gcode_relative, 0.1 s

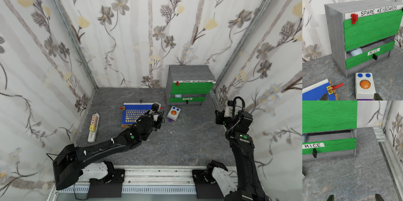R 310 -372 255, 90 -6 -42, -7 -100 0, 39. L 287 5 289, 86 -48 -15, -49 -87 -1, 45. Camera -107 61 878, 63 -1 -78, 0 -100 2

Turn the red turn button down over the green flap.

T1 G91 G1 X0.0 Y0.0 Z0.0 A0.0 B0.0 C0.0 S39.6
T2 G91 G1 X0.0 Y0.0 Z0.0 A0.1 B0.0 C-0.1 S45.0
